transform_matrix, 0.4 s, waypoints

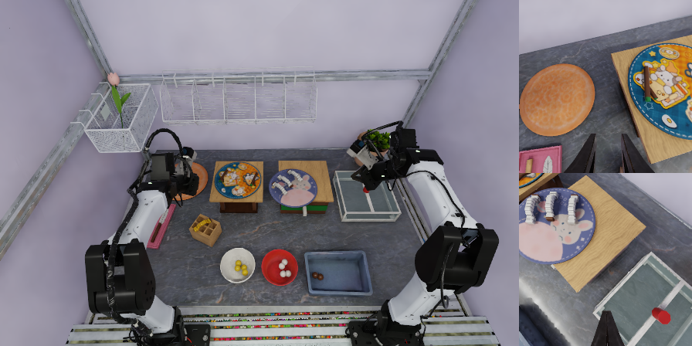R 418 -265 225, 45 44 -78, 70 -72 0, 0. L 448 278 193, 71 -22 -67, -30 -95 0, 24. Camera -113 52 887, 64 0 -77, -2 -100 -1
right matrix: 0.558 0.697 0.451 0.418 0.538 -0.717 0.443 -0.265 0.632 -0.005 -0.775 0.225; gripper: 0.000
left matrix: 0.639 -0.298 0.710 0.448 -0.199 -0.955 -0.222 0.278 0.744 0.001 -0.669 0.193; gripper: 0.024

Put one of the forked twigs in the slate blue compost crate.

right matrix: 0.558 0.697 0.451 0.418 0.538 -0.717 0.443 -0.265 0.632 -0.004 -0.775 0.225
left matrix: 0.656 -0.421 0.627 0.516 -0.301 -0.907 -0.293 0.190 0.692 0.003 -0.721 0.180; gripper: 0.034
